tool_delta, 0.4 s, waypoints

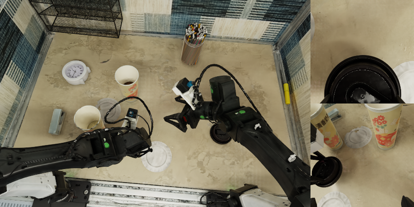R 67 650 286, -80 53 27, 45 24 86, 92. L -82 742 211, 14 87 47, 96 -1 -28, 65. Camera 834, 1 90 43, 100 -1 0

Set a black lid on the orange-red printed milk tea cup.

R500500500500500500501 L541509429487497518486
